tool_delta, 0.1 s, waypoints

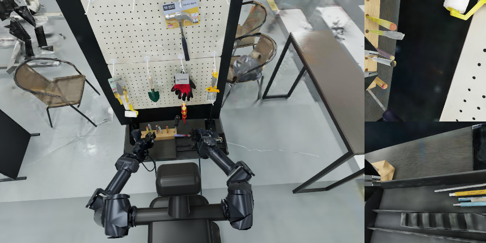R 21 1312 740, -37 83 42, -2 44 -90, 3. L -236 1265 725, 26 41 88, 93 -35 -11, 23. Camera 1448, -2 84 55, 100 3 0

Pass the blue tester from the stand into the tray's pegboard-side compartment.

R519500515494513495497 L497472514509497512501
